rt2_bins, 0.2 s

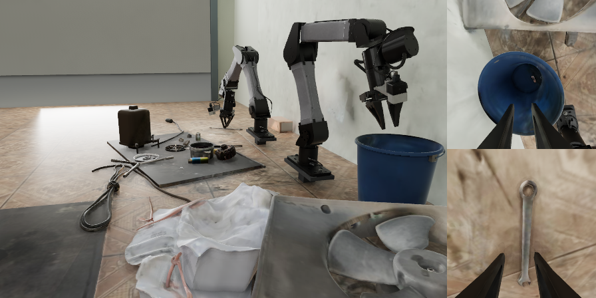R 85 -620 12, 12 -4 -99, -45 -89 -2, 48. L -93 500 235, -13 33 -94, 94 -26 -22, 29. Camera 506 1255 410, -20 -94 -27, -98 21 0

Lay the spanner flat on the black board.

0 128 128 123 128 128 128 118 128 128 128 128 128 128 171
